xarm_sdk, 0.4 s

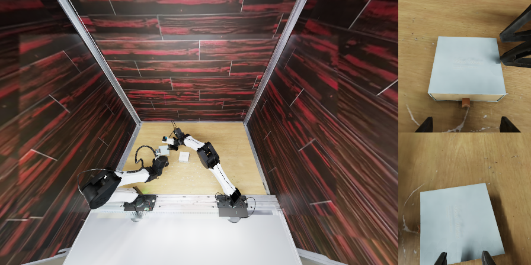R 388 172 69, -1 78 -63, 100 0 -1, 33. L 295 209 64, 82 15 -55, 18 -98 0, 61. Camera -110 -93 893, 63 1 -78, 0 -100 -1
right.set_servo_cartesian([388.0, 172.4, 69.0, -178.7, -50.9, 89.2])
right.set_gripper_position(296)
left.set_servo_cartesian([294.5, 209.1, 64.3, -179.9, -56.7, 10.3])
left.set_gripper_position(550)

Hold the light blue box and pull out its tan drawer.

right.set_servo_cartesian([387.0, 183.4, 62.9, -179.1, -51.0, 88.6])
right.set_gripper_position(286)
left.set_servo_cartesian([299.4, 208.8, 48.6, -180.1, -56.8, 9.9])
left.set_gripper_position(232)
